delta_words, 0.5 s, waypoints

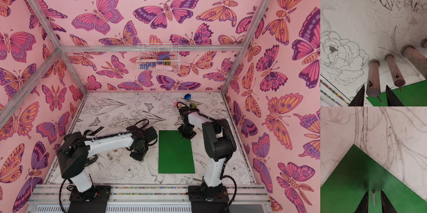R 158 861 439, 0 100 0, 66 0 -75, 18. L -112 816 303, 0 100 0, 45 0 89, 31. Camera 882, 0 78 63, 100 1 0

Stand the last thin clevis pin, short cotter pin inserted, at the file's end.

R down 1 close 1 L left 6 up 67 away 3 tipaway 8 cw 6 tipright 10 open 1
